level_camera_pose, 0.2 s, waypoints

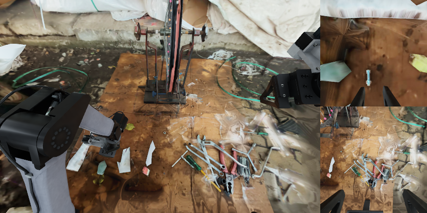R 300 249 221, 0 88 47, 100 -1 1, 92. L -254 661 249, -39 92 8, 11 -4 99, 29. Camera 711, 0 79 61, 100 0 0
R575562305500588547600499501092 L437665312461592508511496599029

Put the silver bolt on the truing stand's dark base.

L436668313458590510511494599028
